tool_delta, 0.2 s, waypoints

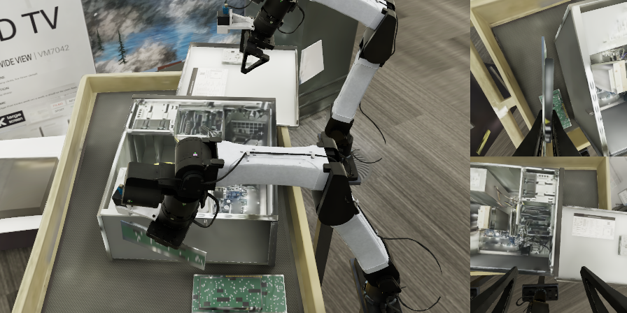R 25 694 1124, -46 89 -1, -3 -1 100, 95. L -134 789 627, -28 94 20, 33 -10 94, 13. Camera 1012, 0 68 74, 100 0 0

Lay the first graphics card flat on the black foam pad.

R500500500 L515462614465499456487
